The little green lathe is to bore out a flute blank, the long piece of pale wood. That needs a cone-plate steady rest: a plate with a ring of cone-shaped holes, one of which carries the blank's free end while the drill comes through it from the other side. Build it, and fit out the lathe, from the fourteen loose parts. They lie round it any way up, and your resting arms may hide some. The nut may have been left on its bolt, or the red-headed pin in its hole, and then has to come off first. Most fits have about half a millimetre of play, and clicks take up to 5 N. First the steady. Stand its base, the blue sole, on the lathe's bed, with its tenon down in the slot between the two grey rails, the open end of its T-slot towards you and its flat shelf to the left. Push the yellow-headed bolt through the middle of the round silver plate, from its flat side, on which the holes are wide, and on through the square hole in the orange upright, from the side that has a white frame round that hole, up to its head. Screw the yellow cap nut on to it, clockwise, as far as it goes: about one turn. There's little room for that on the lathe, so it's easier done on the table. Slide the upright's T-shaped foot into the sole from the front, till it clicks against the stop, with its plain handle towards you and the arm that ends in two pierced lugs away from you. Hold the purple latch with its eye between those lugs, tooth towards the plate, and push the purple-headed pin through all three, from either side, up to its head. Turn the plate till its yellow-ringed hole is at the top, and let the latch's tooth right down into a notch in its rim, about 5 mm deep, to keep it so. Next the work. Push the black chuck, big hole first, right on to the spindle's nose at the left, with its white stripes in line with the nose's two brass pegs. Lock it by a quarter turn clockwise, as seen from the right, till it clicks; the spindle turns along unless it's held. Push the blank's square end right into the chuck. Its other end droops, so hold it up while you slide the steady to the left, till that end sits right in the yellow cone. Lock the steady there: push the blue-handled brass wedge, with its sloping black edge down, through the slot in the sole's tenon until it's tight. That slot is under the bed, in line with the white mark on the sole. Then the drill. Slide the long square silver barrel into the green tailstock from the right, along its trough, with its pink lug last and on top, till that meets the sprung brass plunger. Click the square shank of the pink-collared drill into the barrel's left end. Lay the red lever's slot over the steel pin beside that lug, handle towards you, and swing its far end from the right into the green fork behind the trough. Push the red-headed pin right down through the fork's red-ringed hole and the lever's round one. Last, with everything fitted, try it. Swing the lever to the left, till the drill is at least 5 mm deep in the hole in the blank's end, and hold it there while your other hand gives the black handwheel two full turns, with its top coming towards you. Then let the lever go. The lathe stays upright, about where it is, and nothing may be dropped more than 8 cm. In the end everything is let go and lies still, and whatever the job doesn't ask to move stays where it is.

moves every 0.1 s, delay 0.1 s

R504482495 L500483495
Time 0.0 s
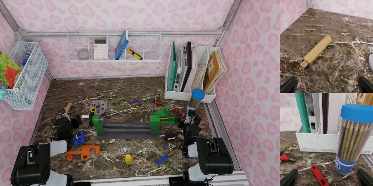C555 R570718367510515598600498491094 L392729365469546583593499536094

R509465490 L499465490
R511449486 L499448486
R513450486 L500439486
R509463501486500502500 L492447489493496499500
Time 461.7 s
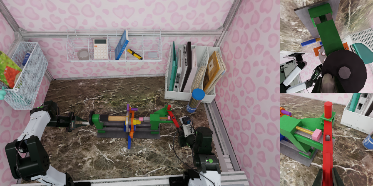C555 R552704334468554578593500538016 L431708343583554516503466594018

L500500501500500500495
L500500501500500500495
L500500501500500500508
hold
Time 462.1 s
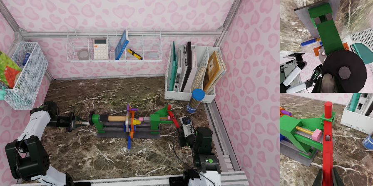C555 R552704334468554578593500538016 L431708343583554516503466594018

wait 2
R497500499
R494501498500502501500
R493501498500505501500
R492501497500507501500
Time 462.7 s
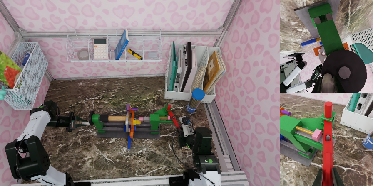C555 R551703334470554579593499537016 L431708343583554516503466594018

R491501497500508502500
R491501497499508503500
R491501498499508503500
R491501498499508504500
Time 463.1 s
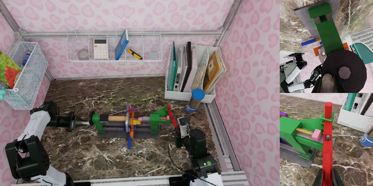C555 R549703334477554581596497529016 L431708343583554516503466594018

R491501498499508504500
R491501498500509504500
R490501499500509503500
R490501499499509503500
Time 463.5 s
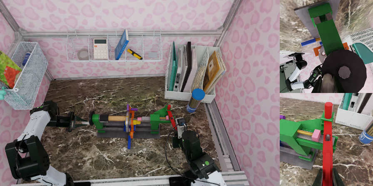C555 R547703333483553583598497522016 L431707343583554516503466594018

R490500499499510504500
R489499499499510504500
R488499499499511503500
R488499500500512503500
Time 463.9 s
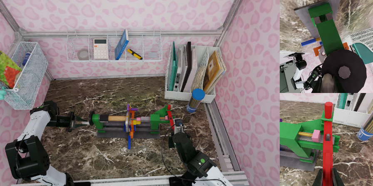C555 R544704333491553584599498512016 L431707343583554516503466594018

R488499500500513504500
R487499501500513504500
R487499501500513505500
R487499501500513505500
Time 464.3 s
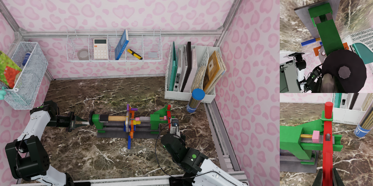C555 R541704332501553585600497500016 L431707343583554516503466594018

R488499502501513505500
R488499502501513505500
R490499501501509505500
R491499502501509505500
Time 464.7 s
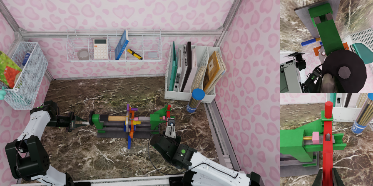C555 R537704333511554584599497489016 L431708343583554516503466594018

R490499502501509505500
R491499502501507503500
R491498502502508503500
R490499503502508504500
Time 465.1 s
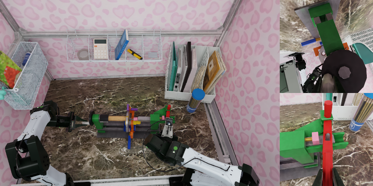C555 R535704333518554582598497481016 L431708343583554516503467594018

R490499503502507504500
R492498502502505504500
R494499502502503504500
R494499502502501504500
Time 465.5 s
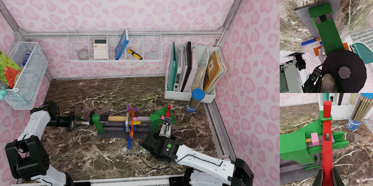C555 R534704333522554581597497476016 L431708343583554516503467594018

R495499501501501503500
R495499501501501503500
R495499501501501503500
R495499501501500503500
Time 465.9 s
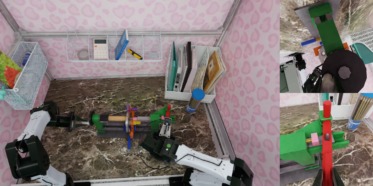C555 R534704333523554581597497475016 L431708343583554516503467594018

R496499501
R496499501
R496499501
R496499501
R497499501
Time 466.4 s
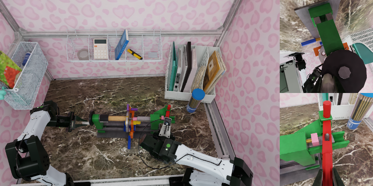C555 R534704333523554581597498474016 L431708343583554516503467594018

R497500501
R497500501
hold
hold
